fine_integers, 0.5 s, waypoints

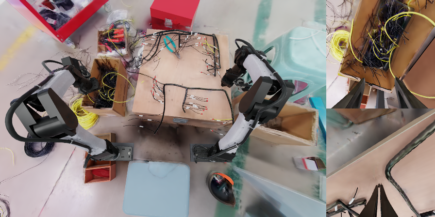R 409 -367 329, -3 1 -100, -81 58 3, 3. L 364 419 330, 18 8 -98, 37 -93 0, 54. Camera 54 -1 1011, 28 0 -96, 1 -100 0
40868,-36656,32877,14236,-27784,-398,257,36363,41866,33049,-30306,-5851,-3003,5427

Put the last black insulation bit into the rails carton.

31998,-53962,32437,13560,-27163,423,0,36370,41870,33042,-30303,-5854,-3004,5533
